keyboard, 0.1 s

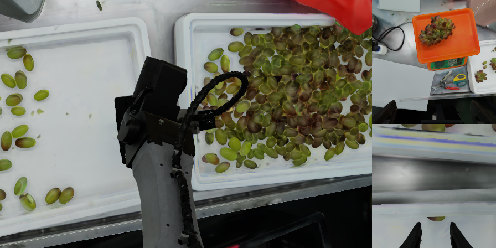R 336 1008 -24, 28 96 3, 13 -1 -99, 38. L -300 668 -114, -1 88 47, 100 -2 4, 93. Camera 1054, 39 92 -2, 92 -39 0

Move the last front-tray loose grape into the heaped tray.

R> d1 f4 w1
